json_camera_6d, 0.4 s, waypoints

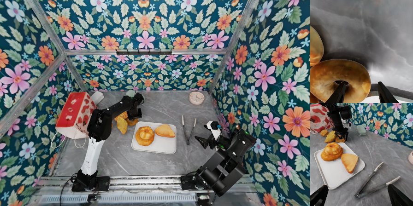R 262 163 731, -67 -28 68, 70 -55 46, 92. L -146 118 1006, 0 53 85, 97 -19 12, 50. Camera 884, 0 -63 -77
{"right": {"position": [0.262, 0.163, 0.731], "rotation": [-0.247, -0.783, -0.572, 0.695, -0.554, 0.458], "gripper": 0.092}, "left": {"position": [-0.146, 0.118, 1.006], "rotation": [-0.228, -0.827, 0.514, 0.974, -0.195, 0.119], "gripper": 0.050}}

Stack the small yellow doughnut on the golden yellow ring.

{"right": {"position": [0.262, 0.163, 0.730], "rotation": [-0.247, -0.783, -0.572, 0.695, -0.554, 0.458], "gripper": 0.093}, "left": {"position": [-0.150, 0.128, 1.010], "rotation": [-0.220, -0.824, 0.523, 0.976, -0.181, 0.124], "gripper": 0.035}}
